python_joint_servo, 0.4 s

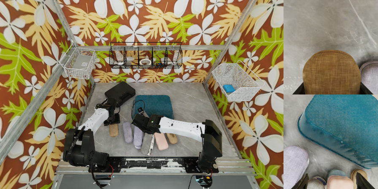R joints 66 104 84 -53 34 30, 243 28 136, 60 1 -80, 42 -85 31, 72. L joints -7 83 54 -51 -5 -19, 270 282 69, 17 6 -98, 22 -98 -2, 63. Camera -117 63 864, 64 1 -77, 0 -100 -1
right.servo_j([1.159, 1.823, 1.470, -0.917, 0.592, 0.524])
right.gripper.move(0.072)
left.servo_j([-0.124, 1.454, 0.936, -0.893, -0.082, -0.335])
left.gripper.move(0.063)

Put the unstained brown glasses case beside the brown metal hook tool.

right.servo_j([1.171, 1.958, 1.635, -1.078, 0.514, 0.738])
right.gripper.move(0.073)
left.servo_j([0.130, 1.496, 0.921, -0.796, 0.013, 0.043])
left.gripper.move(0.045)
